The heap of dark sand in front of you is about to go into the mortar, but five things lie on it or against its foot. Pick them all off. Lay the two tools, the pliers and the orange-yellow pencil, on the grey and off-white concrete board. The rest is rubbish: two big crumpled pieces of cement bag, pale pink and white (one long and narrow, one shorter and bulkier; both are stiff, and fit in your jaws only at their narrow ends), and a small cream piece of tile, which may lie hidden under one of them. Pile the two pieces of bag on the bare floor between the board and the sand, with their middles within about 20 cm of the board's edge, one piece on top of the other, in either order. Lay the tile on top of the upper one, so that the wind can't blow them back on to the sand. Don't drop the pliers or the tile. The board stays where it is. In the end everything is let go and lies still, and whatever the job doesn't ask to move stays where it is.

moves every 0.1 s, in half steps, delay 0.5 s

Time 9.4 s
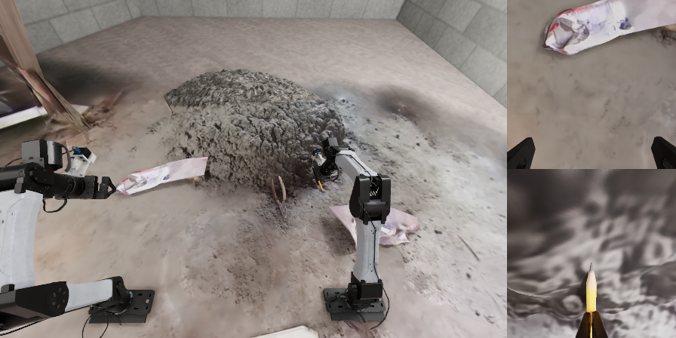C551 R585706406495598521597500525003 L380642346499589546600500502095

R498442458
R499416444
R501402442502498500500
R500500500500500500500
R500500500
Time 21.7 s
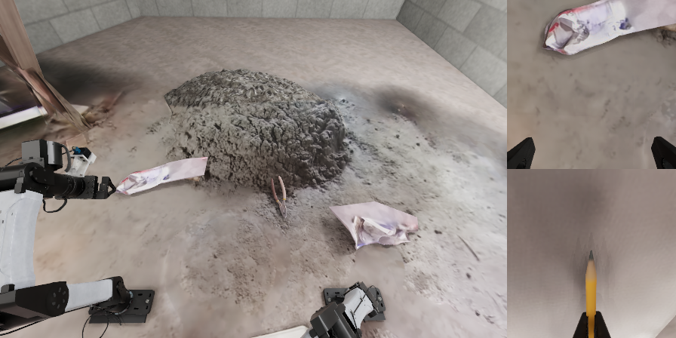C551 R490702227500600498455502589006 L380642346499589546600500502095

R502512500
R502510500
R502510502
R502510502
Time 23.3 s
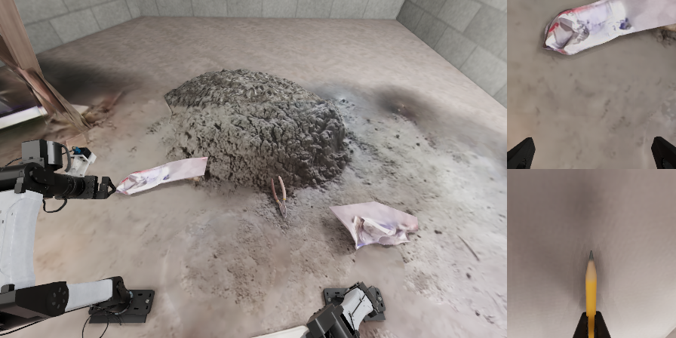C551 R489705227500600501456499590006 L380642346499589546600500502095

R521380559495518512500
R530386606499532516500
R530390640501542522500
R529404658503552524500
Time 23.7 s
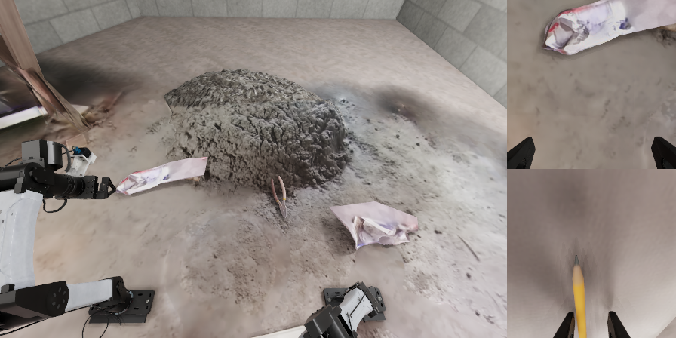C551 R489705229502600505457496590029 L380642346499589546600500502095

R531422658505554524500
R536434652507556520500
R538438650509556519500
R536440650511560521500
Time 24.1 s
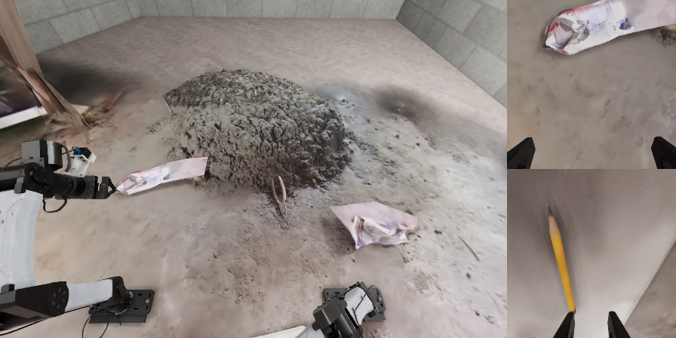C551 R494697238504600507465495593029 L380642346499589546600500502095

R538442650513562521500
R540446652513564519506
R542448653515566517506
R544454655515566515508
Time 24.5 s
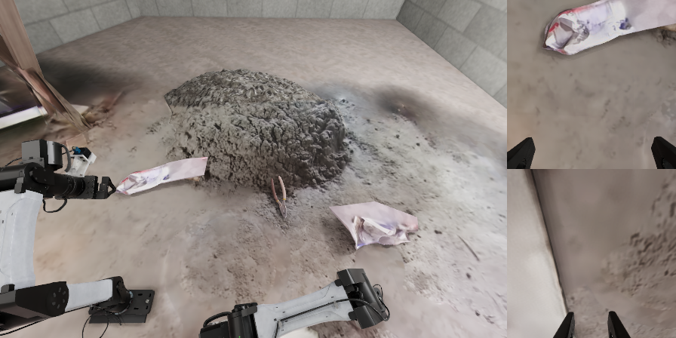C551 R501691265503599512494488599029 L380642346499589546600500502095

R548456653517566513506
R550460651517564513510
R550462651517564511508
R546468653520562509513
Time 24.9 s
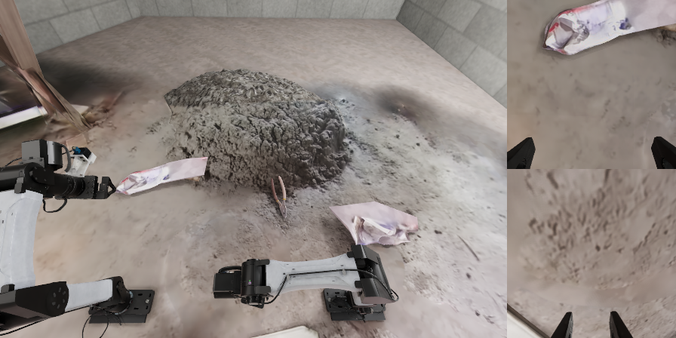C551 R507688290505598517528482594033 L380642346499589546600500502095

R540472654520560507509
R544480653518556503514
R548482649518554501510
R550480647518552499515
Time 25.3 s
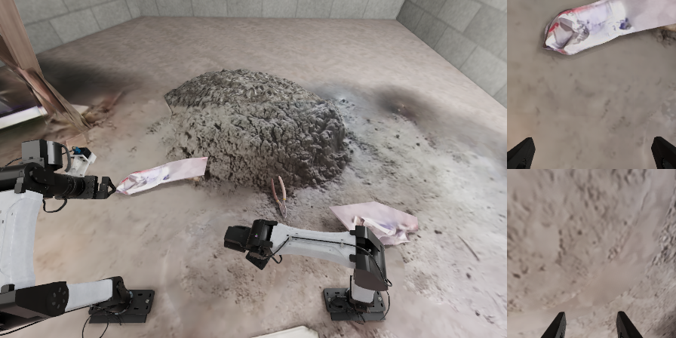C551 R515687316512597521560476576045 L380642346499589546600500502095

R550480645518550499510
R544478641518544501513
R541478634518540503508
R537486598516526503506
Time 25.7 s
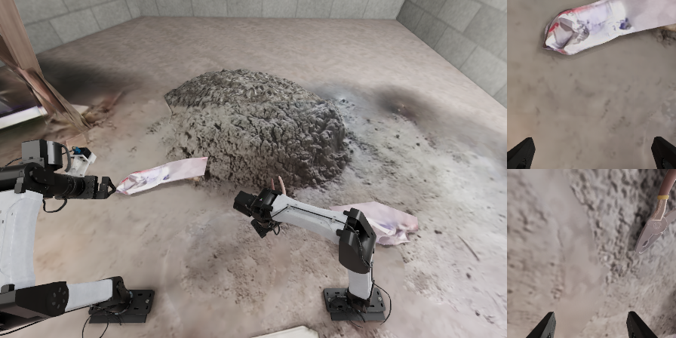C551 R521688342519595523582472550063 L380642346499589546600500502095

R533494562512516505500
R523488525508506502500
R507480514508502504500
R502476508508500504500
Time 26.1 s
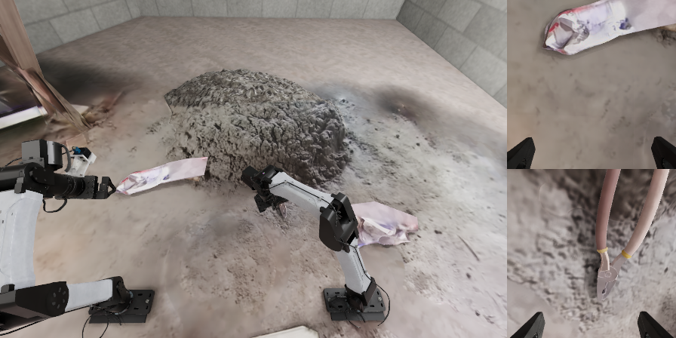C551 R527691364526594523591468527079 L380642346499589546600500502095

R502476506508500504500
R504476506506500502500
R504472506506500502500
R502470506508500502500
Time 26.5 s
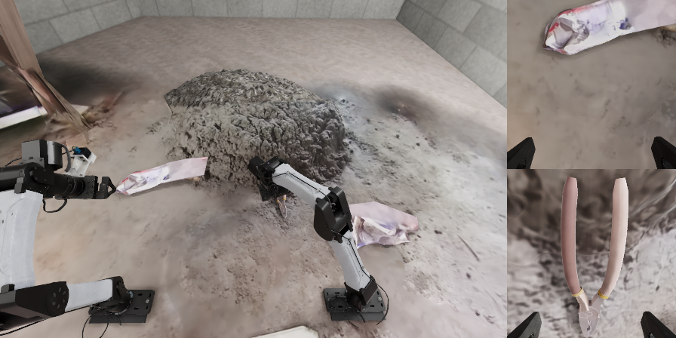C551 R533694377529593523594467514084 L380642346499589546600500502095

R500472504506500504500
R500472504506500504500
R500474504506500504500
R498476502506500504500
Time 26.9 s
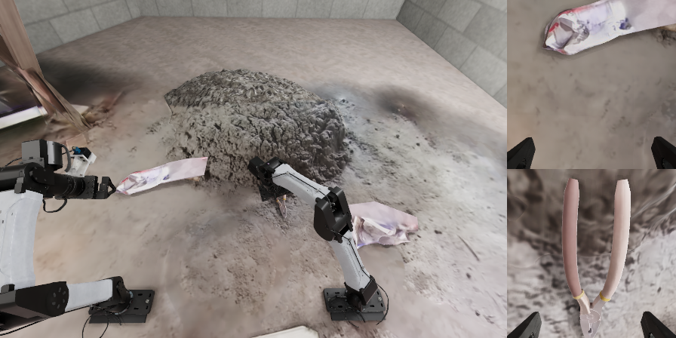C551 R533695377529593524594467514084 L380642346499589546600500502095

R498484502
R500494500
R500504500
R500506500
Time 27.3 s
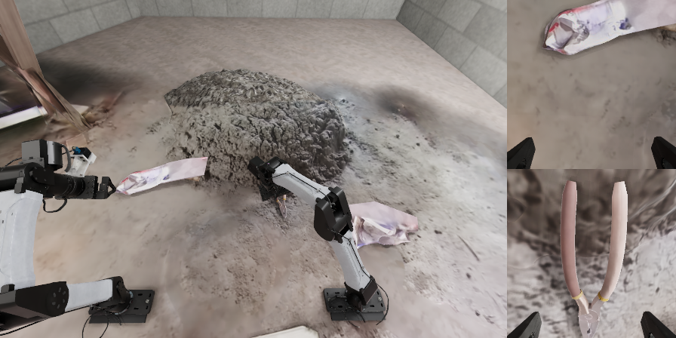C551 R533694378529592525594467513084 L380642346499589546600500502095

R500506500
R500506498
R500506498
R500506498
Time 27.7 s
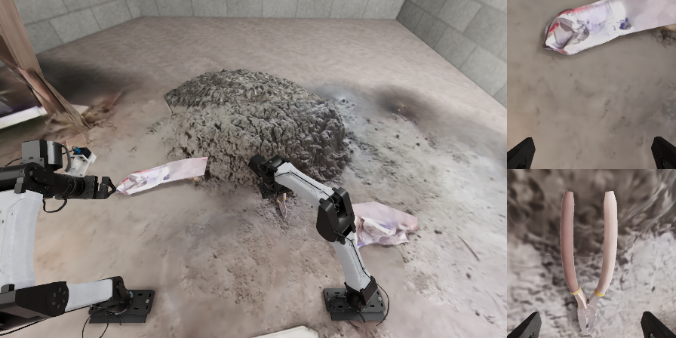C551 R533691378527592527594469512084 L380642346499589546600500502095

R502506498
R502506498
R502504498
R500502500
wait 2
R499520512502500498500
R499540524506502496500
R501558526506502494500
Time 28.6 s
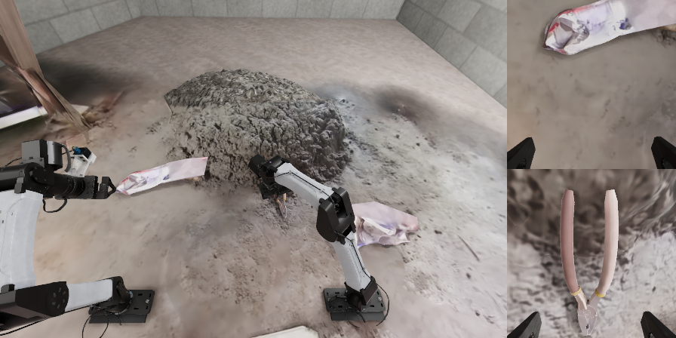C551 R533691378527592527594469512084 L380642346499589546600500502095

R503572524504502494500
R509574521500502494500
R513568521
R517558517498502496500
R519554513496500494500
R514544507494498494500
R508536502494498496500
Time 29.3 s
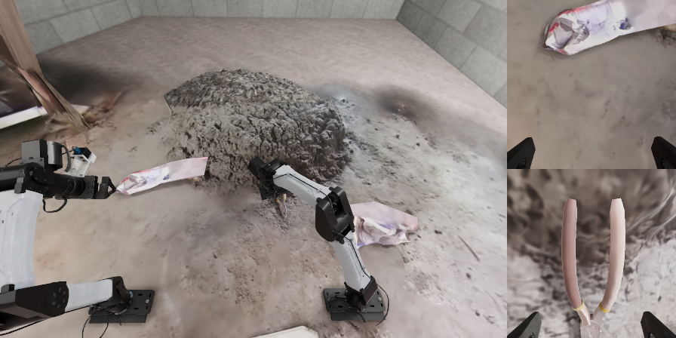C551 R532696380528591530594467511084 L380642346499589546600500502095

R506530500494498496500
R506526500496498496500
R506526500494498496460
R506526498494498496460
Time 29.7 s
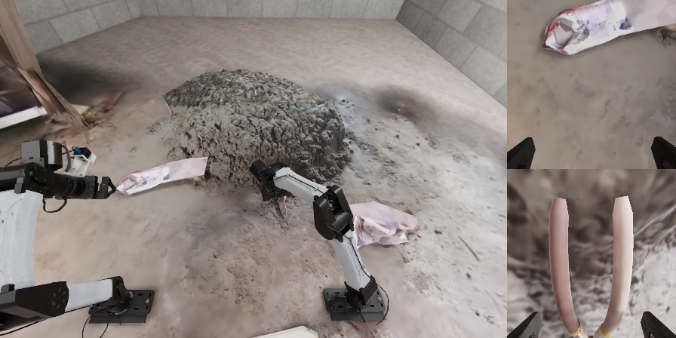C551 R535701382530591530594466509084 L380642346499589546600500502095

R506522498496500496460
R504520500496500498460
R504520500496500498460
R504520498496500498460
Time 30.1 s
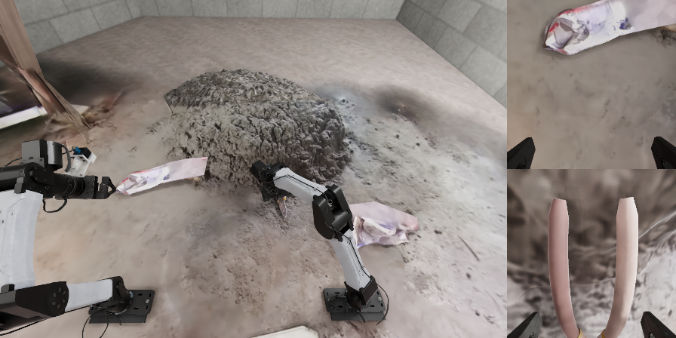C551 R535703382530591530594466510084 L380642346499589546600500502095

R503496488494500496490
R501474478492500496490
R508444466496500498490
R520416455
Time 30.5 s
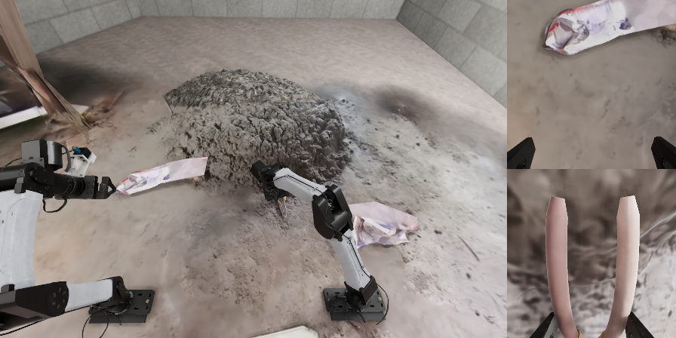C551 R535703382530591529593466510056 L380642346499589546600500502095

R533406450
R539398448
R524408467508500506490
R509426482510500507490
R500446492508500506490
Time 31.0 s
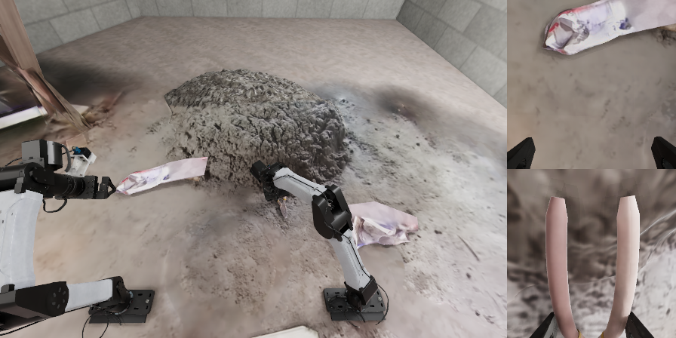C551 R536703381531591528593465511056 L380642346499589546600500502095

R498456494506500504490
R498458496506500504490
R498458496506500504490
R498458498508500506490
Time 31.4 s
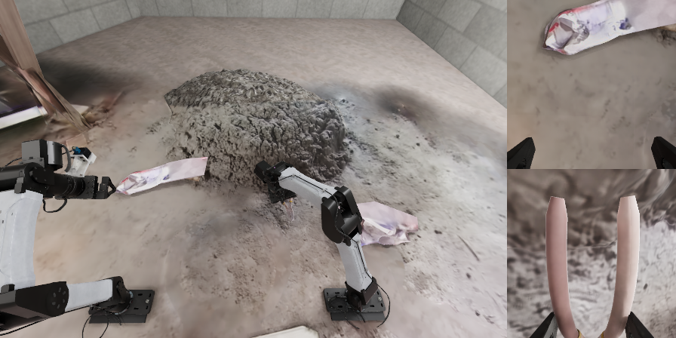C551 R541696375533591525592463512056 L380642346499589546600500502095

R496462500508500506490
R496474500506500504490
R496494500
R496506500
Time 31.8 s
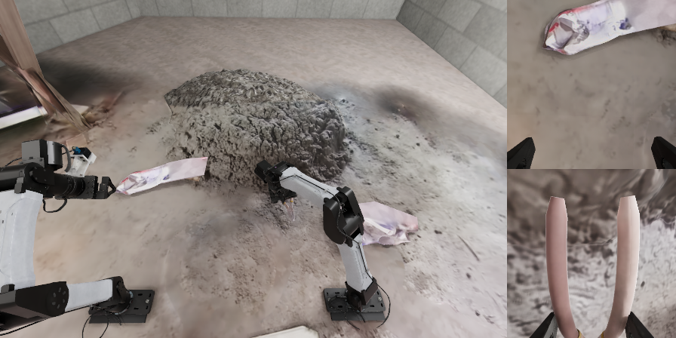C551 R541695374533591525592463512056 L380642346499589546600500502095

R496508502
R496508502
R496508502
R496506502
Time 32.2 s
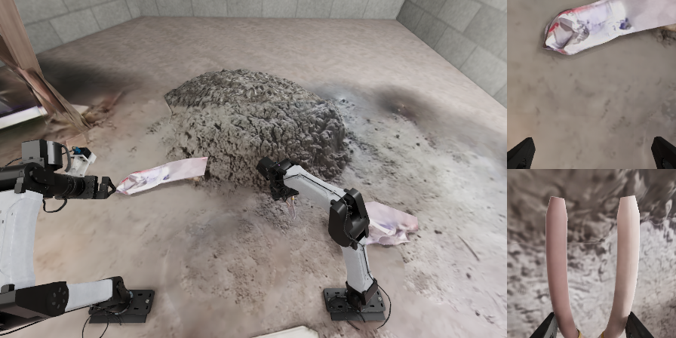C551 R541689374531591528593465511056 L380642346499589546600500502095

R496506504
R498506504
R498506504
R500508502
R500508502
R500506502
R500504502
R488492471500494506490
R477480439499488512490
R470474384495476514490
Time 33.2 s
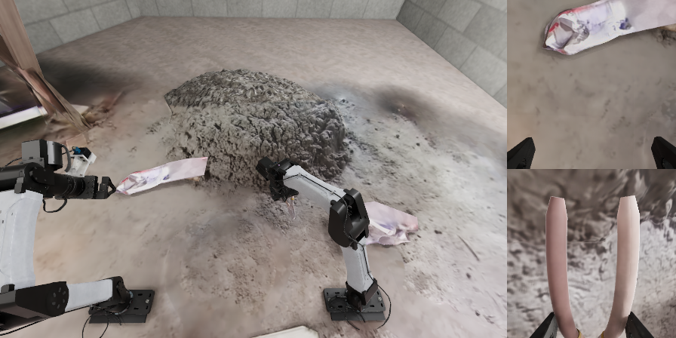C551 R541689374531591528593465511056 L380642346499589546600500502095

R466460348493466516490
R467452336493460518490
R469460338491458516490
R475476340487454513490
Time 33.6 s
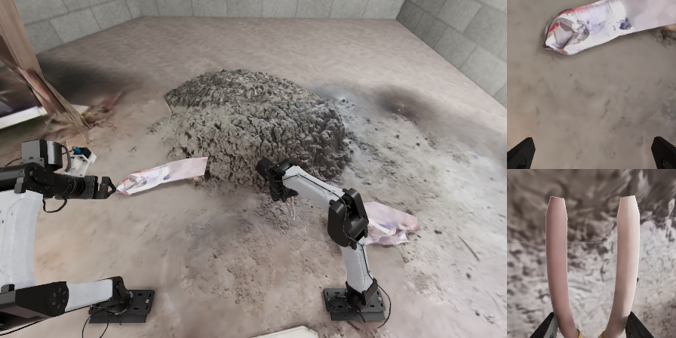C551 R540691373531591528593465512056 L380642346499589546600500502095

R479486339483452509490
R483490335482446507490
R483490335482442505490
R487492333482436503490
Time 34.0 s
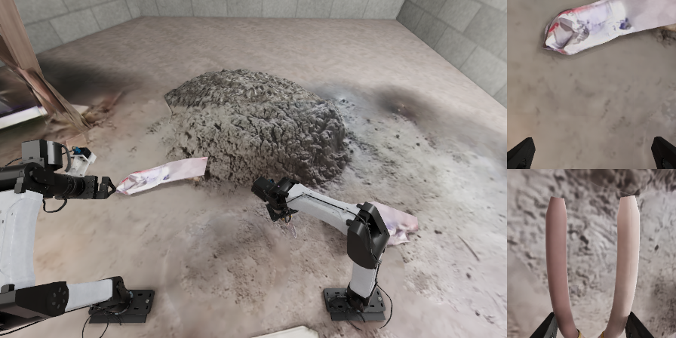C551 R535688353523593529591469528056 L380642346499589546600500502095

R491496333480434501490
R497502334480430499490
R501504334480430497490
R503508334480428495490
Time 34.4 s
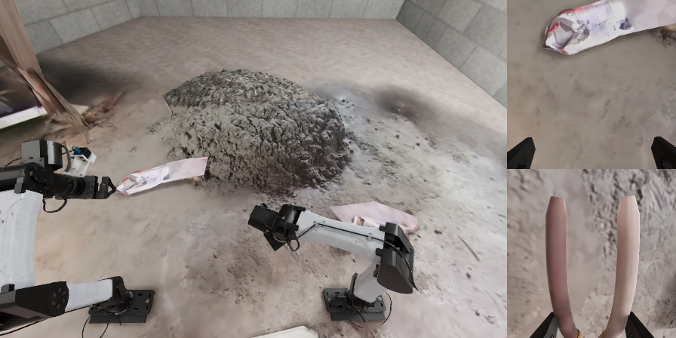C551 R529684327510595529582475552056 L380642346499589546600500502095

R503510336480428495490
R505516338480428495490
R505524338480430493490
R507534338480432491490
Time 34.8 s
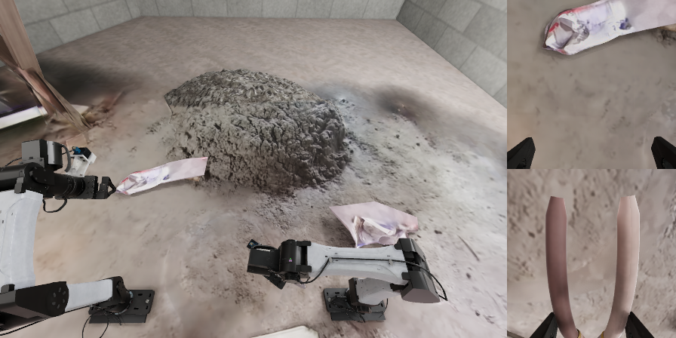C551 R523683297497597523554482582056 L380642346499589546600500502095

R505542336481434489490
R501538336480438493490
R497534336480442495490
R496540356482452497490
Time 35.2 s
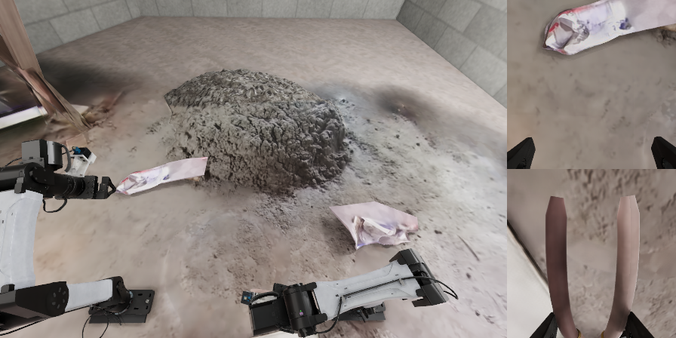C551 R522684273492599515522487597056 L380642346499589546600500502095

R493546377484460499490
R496556426486476499490
R498558462488486499490
R507550488492494498490
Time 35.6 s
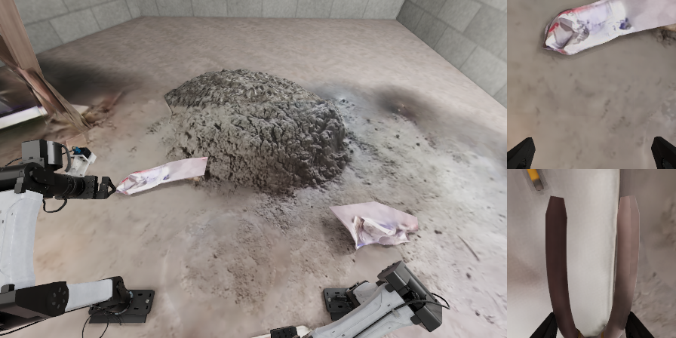C551 R523692244494600506481493598056 L380642346499589546600500502095

R518548503496496492490
R520534505498496492490
R518522503496496492490
R516520503496496492490
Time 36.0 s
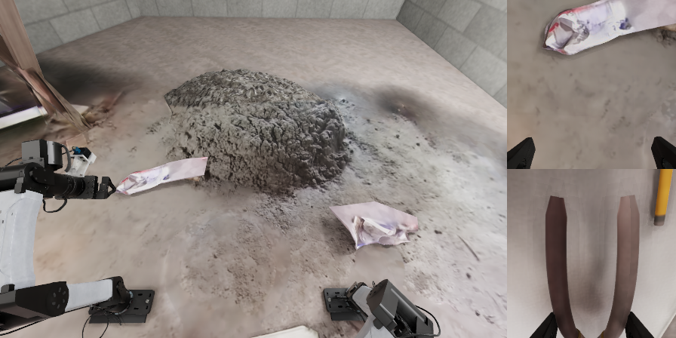C551 R522699227494600501464497593056 L380642346499589546600500502095

R516520503496496492490
R516520503496496492490
R516520501496496492490
R516520503498496494490
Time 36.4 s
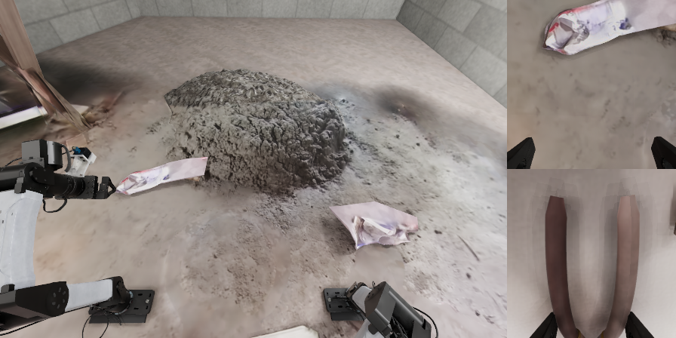C551 R522704226494600500463497593056 L380642346499589546600500502095

R516520503498496494490
R516518503498496494490
R516518503500498492490
R516518503500498492490
R516518503500498492490
R516518503500498492490
R514518503500498492490
R514518503500498492490
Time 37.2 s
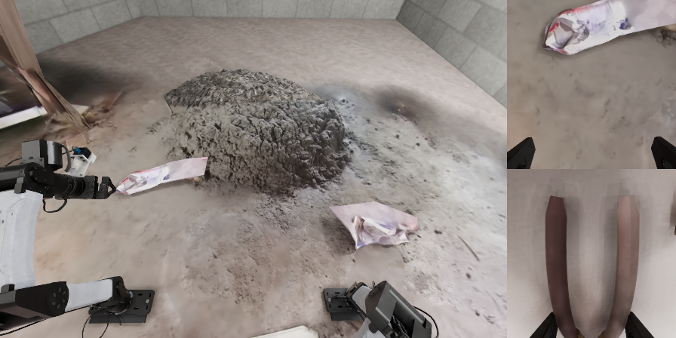C551 R522704226493600499462498593056 L380642346499589546600500502095

R516512503500498492490
R516504505500498492490
R514504505500500492524
R514504503500500492524
R514504503500500494521
R512502505
